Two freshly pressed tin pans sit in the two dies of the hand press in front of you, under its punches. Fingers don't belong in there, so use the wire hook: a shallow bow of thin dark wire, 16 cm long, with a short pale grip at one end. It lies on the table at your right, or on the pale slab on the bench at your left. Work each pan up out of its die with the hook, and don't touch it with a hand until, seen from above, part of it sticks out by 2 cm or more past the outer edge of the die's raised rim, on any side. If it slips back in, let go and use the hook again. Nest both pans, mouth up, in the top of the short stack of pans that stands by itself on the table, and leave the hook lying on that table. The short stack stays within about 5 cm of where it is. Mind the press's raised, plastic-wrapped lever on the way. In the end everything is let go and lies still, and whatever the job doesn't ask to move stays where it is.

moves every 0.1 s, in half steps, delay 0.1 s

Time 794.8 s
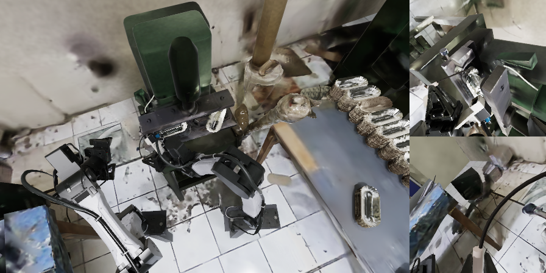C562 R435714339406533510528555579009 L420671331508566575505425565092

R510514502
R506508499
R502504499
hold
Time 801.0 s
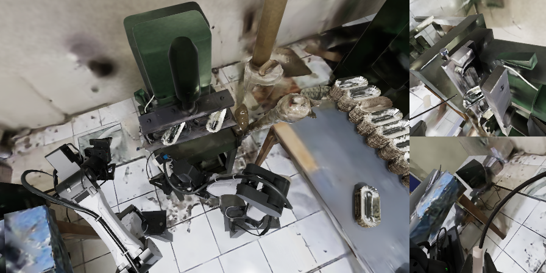C562 R445712317407536511530554578009 L420671331508566575505425565091

hold
hold
hold
R507496483499500498492
R514494469
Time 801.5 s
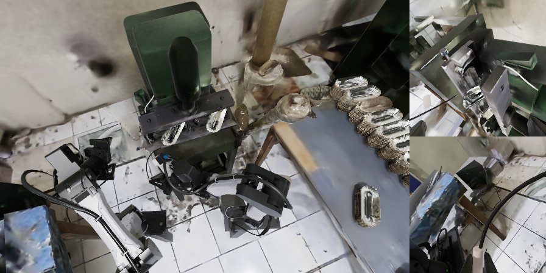C562 R445711316407535511530554578009 L420671331508566575505425565091

R544500472491504491492
R571514485487508482492
R603534518480518474492
R621542545477526471492
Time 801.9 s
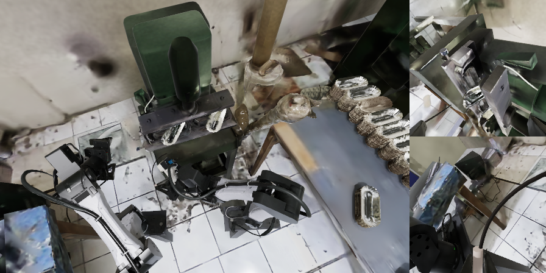C562 R454713311410543510535556576009 L420671331508566575505425565091

R633550570474536470492
R632550573475538472492
R633548570477542476492
R635548565477544476492
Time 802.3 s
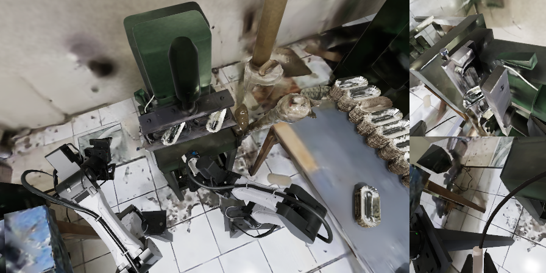C562 R477721322424561523562556556009 L420671331508566575505425565091

R639546561478546478492
R642542557478548478492
R646536548477550480492
R650530542477550480492
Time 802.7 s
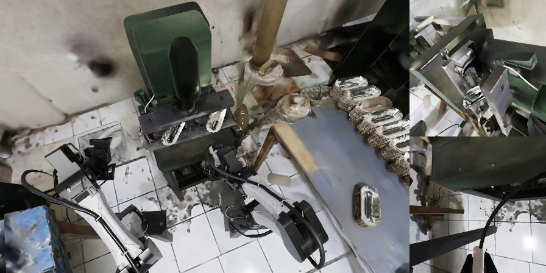C562 R503729333444576534583551523009 L420671331508566575505425565091

R651516535479552484492
R651502535481552485492
R652484537483552488492
R659476538485550487492
